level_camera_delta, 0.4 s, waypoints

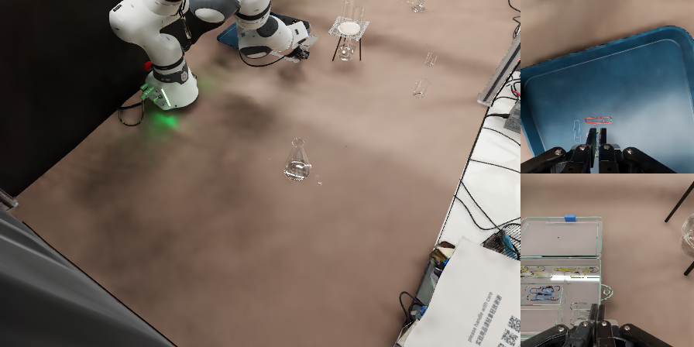R 101 876 1174, 35 76 54, 84 0 -54, 3. L -110 864 1350, 0 100 -1, -59 1 80, 7. Camera 900, -6 82 56, 100 7 0

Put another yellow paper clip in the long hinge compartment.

R500500500500500500497 L525479492502501499499
